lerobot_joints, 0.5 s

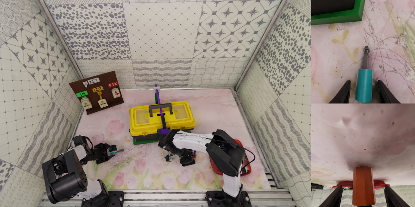R joints 53 110 70 -74 23 -37, 195 -149 43, 8 -54 -84, 100 9 3, 67. L joints 29 83 29 -28 41 106, 233 301 20, 40 -55 -74, -92 -27 -30, 43. Camera -107 29 895, 62 2 -78, 0 -100 -2
{"right_j1.pos": 53.4, "right_j2.pos": 110.3, "right_j3.pos": 69.9, "right_j4.pos": -73.8, "right_j5.pos": 23.4, "right_j6.pos": -36.6, "right_grip.pos": 72, "left_j1.pos": 28.7, "left_j2.pos": 83.2, "left_j3.pos": 29.0, "left_j4.pos": -28.4, "left_j5.pos": 41.0, "left_j6.pos": 106.1, "left_grip.pos": 47}

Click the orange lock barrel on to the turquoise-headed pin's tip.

{"right_j1.pos": 52.9, "right_j2.pos": 110.3, "right_j3.pos": 68.9, "right_j4.pos": -73.1, "right_j5.pos": 23.7, "right_j6.pos": -37.4, "right_grip.pos": 71, "left_j1.pos": 28.6, "left_j2.pos": 83.7, "left_j3.pos": 29.0, "left_j4.pos": -28.4, "left_j5.pos": 40.4, "left_j6.pos": 106.4, "left_grip.pos": 47}
